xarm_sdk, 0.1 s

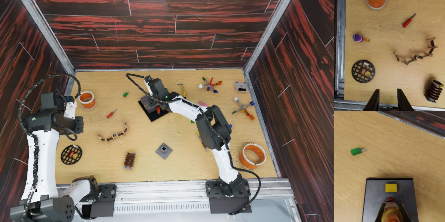R 478 48 101, 63 37 -68, 51 -86 0, 16. L 232 343 229, 37 4 -93, 8 -100 -1, 26. Camera -108 -8 936, 50 -3 -86, -3 -100 1
right.set_servo_cartesian([478.0, 47.7, 100.7, 179.8, -47.0, 30.9])
right.set_gripper_position(143)
left.set_servo_cartesian([232.4, 343.0, 228.8, -179.6, -21.6, 4.4])
left.set_gripper_position(242)

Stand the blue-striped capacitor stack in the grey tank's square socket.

right.set_servo_cartesian([472.9, 50.7, 101.6, 180.4, -47.5, 30.8])
right.set_gripper_position(0)
left.set_servo_cartesian([232.3, 343.0, 228.9, -179.6, -21.6, 4.4])
left.set_gripper_position(247)
